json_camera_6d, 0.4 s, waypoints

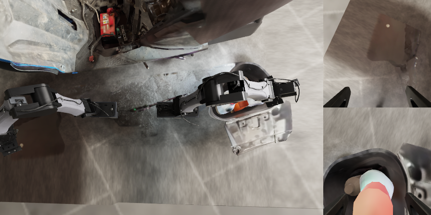R 526 -79 984, 54 -12 83, 34 93 -9, 85. L -697 159 960, -34 30 89, -41 -90 14, 84. Camera 1362, -7 -13 -99
{"right": {"position": [0.526, -0.079, 0.984], "rotation": [0.768, -0.337, -0.545, 0.344, 0.934, -0.094], "gripper": 0.085}, "left": {"position": [-0.697, 0.159, 0.960], "rotation": [-0.845, 0.320, -0.429, -0.414, -0.899, 0.143], "gripper": 0.084}}

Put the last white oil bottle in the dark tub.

{"right": {"position": [0.466, -0.078, 0.919], "rotation": [0.828, -0.326, -0.455, 0.312, 0.944, -0.108], "gripper": 0.085}, "left": {"position": [-0.696, 0.159, 0.960], "rotation": [-0.844, 0.321, -0.429, -0.415, -0.898, 0.143], "gripper": 0.085}}
